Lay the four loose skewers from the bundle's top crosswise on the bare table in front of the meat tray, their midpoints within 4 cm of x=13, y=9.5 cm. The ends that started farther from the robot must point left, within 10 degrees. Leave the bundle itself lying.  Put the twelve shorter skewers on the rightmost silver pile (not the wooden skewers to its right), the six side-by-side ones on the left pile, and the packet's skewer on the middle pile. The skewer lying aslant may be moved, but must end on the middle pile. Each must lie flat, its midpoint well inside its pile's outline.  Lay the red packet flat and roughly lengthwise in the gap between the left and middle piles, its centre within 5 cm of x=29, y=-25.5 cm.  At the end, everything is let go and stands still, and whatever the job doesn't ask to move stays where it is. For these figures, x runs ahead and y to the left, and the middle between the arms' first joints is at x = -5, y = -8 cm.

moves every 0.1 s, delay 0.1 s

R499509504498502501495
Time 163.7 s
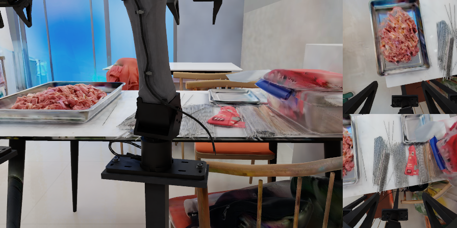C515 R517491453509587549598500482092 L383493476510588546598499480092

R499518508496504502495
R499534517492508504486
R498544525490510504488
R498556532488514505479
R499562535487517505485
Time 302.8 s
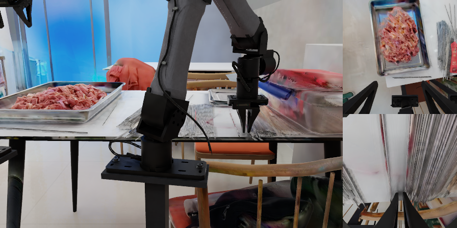C515 R553565442503600499600497493011 L383493476510588546598499481092

R505497500
R505498500
R505498500
R505499500
R505500500
R505500500
R505500500
R505500500
R505500500
R505500500
R505500500
R505500500
R505500500
R504496500500499500500
R504492500500499501500
R504490500500500501506
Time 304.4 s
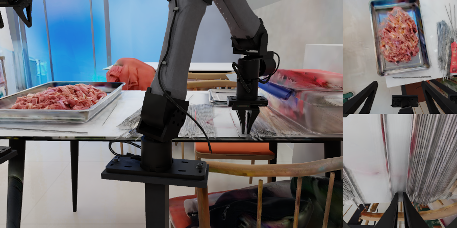C515 R553566442502600498600498493011 L383493476510588546598499481092

R504488500500500501506
R505488500499500500509
R506488500499500499507
R507489500
R508490500
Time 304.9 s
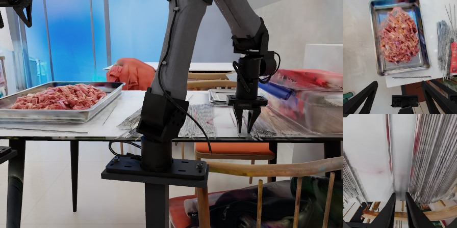C515 R552565442499600499600501493022 L383493476510588546598499481092

R508490500
R508490500
R507493499
R504498497
R502501496
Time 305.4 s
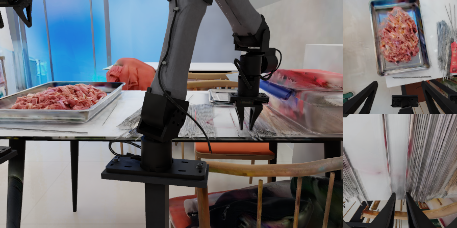C515 R554563443500600500600500493023 L383493476510588546598499481092

R501503497
R501505498
R501506498
R501507498
R501506499
R501506499
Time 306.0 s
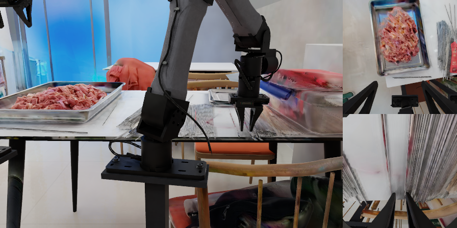C515 R554564443499600499600501493023 L383493476510588546598499481092

R501505499
R501505499
R501505499
R501505499
R501505499
R500505499
R499503499
R499503498
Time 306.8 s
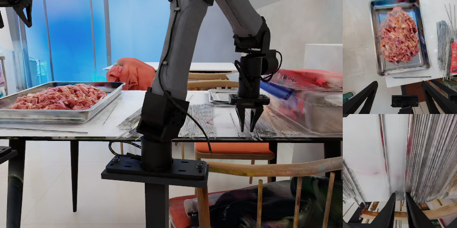C515 R554564443500600499600500493023 L383493476510588546598499481092

R497503498500500501495
R495503498500500501495
R493503498500500501493
R491504498
R490504498499500501495
R489504498
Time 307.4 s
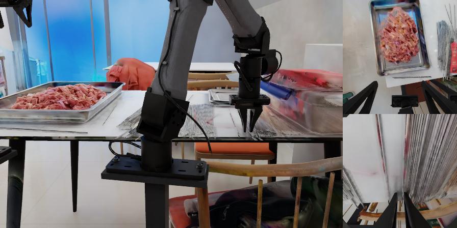C515 R555565443503600499600497493013 L383493476510588546598499481092

R489504497
R488504497499500503500
R488504497499500503500
R488504497499500503500
R488503497499500503495
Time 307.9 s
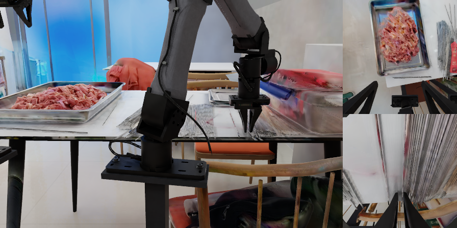C515 R555565443504600500600496494012 L383493476510588546598499481092

R487503497499500504495
R488502498499500503492
R486502498499500504495
R484502498499500505500
R484502498499500505500
